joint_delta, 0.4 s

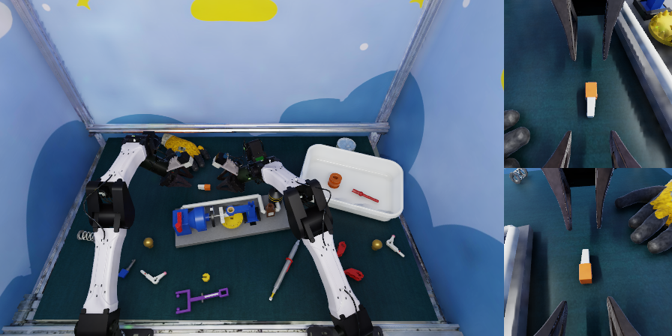R joints 24 150 122 -25 -50 -42, 502 52 39, 5 85 -52, 99 -9 -6, 37. L joints -1 156 143 -79 50 93, 507 168 47, -3 -76 -65, -100 5 -1, 37. Camera -125 -58 883, 64 -1 -77, -1 -100 0

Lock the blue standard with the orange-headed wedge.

R516505467577509486501 L500500500500500500499
